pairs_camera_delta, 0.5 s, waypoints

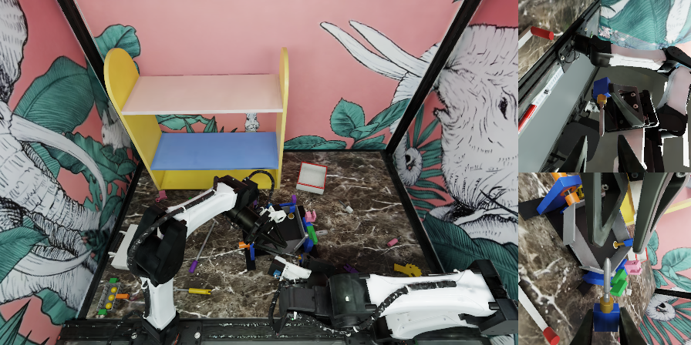R 122 237 687, -12 -23 96, 35 -92 -18, 21. L 57 201 696, 78 59 -21, 35 -69 -63, 27. Camera 878, 0 -64 -77

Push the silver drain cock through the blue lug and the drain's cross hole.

R: position x=+0 y=+0 z=+0 grip=-21 | L: position x=+27 y=+18 z=-4 rotation rx=-0.4 ry=+1.8 rz=+1.3 grip=+1
